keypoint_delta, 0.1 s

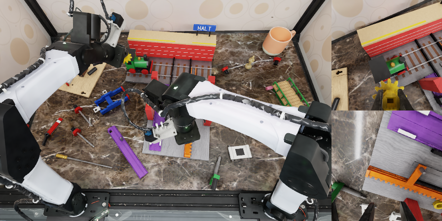R 45 597 201, 12 99 -4, -24 7 97, 35. L -165 529 484, 32 70 63, 88 2 -47, 20. Camera 702, -2 90 44, 100 3 0

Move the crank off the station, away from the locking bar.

R516480483498502503478500506 L522490496495502497532503482
